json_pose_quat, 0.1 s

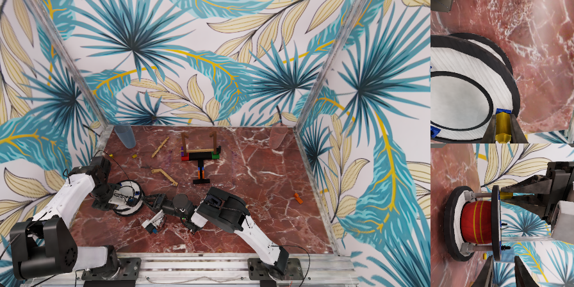R 239 217 91, 27 96 0, 0 0 100, 26. L 215 336 100, 0 1 -100, -98 18 0, 15. Camera -110 -60 911, 63 -2 -78, 0 -100 2
{"right": {"position": [0.239, 0.217, 0.091], "rotation": [0.098, 0.095, 0.700, 0.701], "gripper": 0.026}, "left": {"position": [0.215, 0.336, 0.100], "rotation": [0.003, -0.640, 0.769, 0.004], "gripper": 0.015}}

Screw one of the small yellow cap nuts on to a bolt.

{"left": {"position": [0.213, 0.334, 0.097], "rotation": [-0.003, -0.643, 0.766, 0.004], "gripper": 0.028}}
